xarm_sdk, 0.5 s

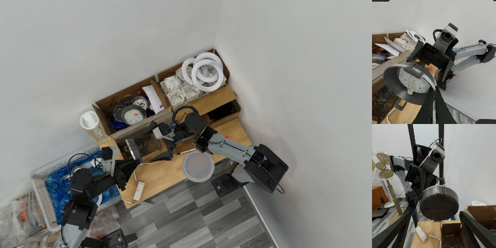R 219 -32 280, 0 100 5, 100 0 -2, 92. L 187 18 297, 16 -96 -24, -82 -26 51, 6. Camera -43 -59 1278, 27 -13 -96, -45 -89 -1
right.set_servo_cartesian([218.7, -31.8, 279.9, -18.7, -86.8, -71.4])
right.set_gripper_position(844)
left.set_servo_cartesian([187.3, 18.3, 296.5, 115.4, -56.0, -12.3])
left.set_gripper_position(54)

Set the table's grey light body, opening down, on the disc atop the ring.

right.set_servo_cartesian([223.7, -32.3, 280.2, -15.2, -86.6, -76.4])
right.set_gripper_position(850)
left.set_servo_cartesian([184.9, 22.1, 308.4, 112.8, -58.0, -10.7])
left.set_gripper_position(0)
